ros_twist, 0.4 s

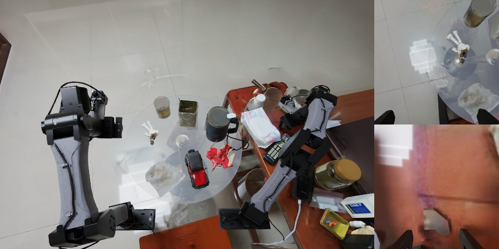R 397 -475 100, 12 10 -99, 32 -95 -5, 54. L 276 283 299, 44 -1 -90, 0 -100 1, 92. Camera -41 16 898, 48 -2 -87, -1 -100 2

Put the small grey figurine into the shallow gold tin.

right_twist: {linear: {x: 0.000, y: 0.005, z: -0.020}, angular: {x: -0.01, y: -0.01, z: 0.03}}
right_gripper: {position: 0.054}
left_twist: {linear: {x: 0.000, y: 0.000, z: 0.000}, angular: {x: 0.00, y: 0.00, z: 0.00}}
left_gripper: {position: 0.092}
